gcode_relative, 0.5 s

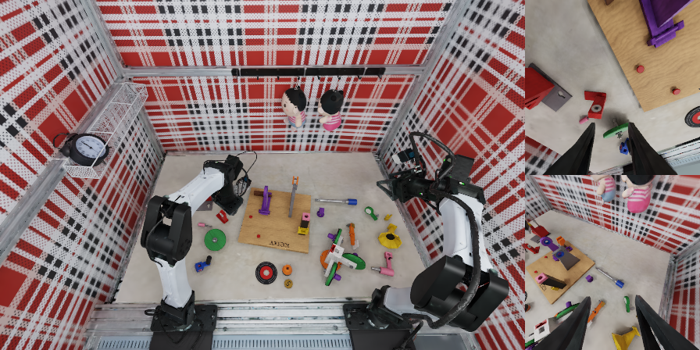R 346 -357 281, 72 41 -57, 49 -87 -1, 61. L 348 180 110, 7 -1 -100, -65 -75 -4, 46. Camera -126 56 880, 64 0 -77, -1 -100 0

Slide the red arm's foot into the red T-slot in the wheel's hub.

T1 G91 G1 X0.0 Y0.0 Z0.0 A0.0 B0.0 C0.0 S59.8
T2 G91 G1 X11.3 Y21.3 Z-3.2 A0.7 B1.5 C-0.8 S45.5
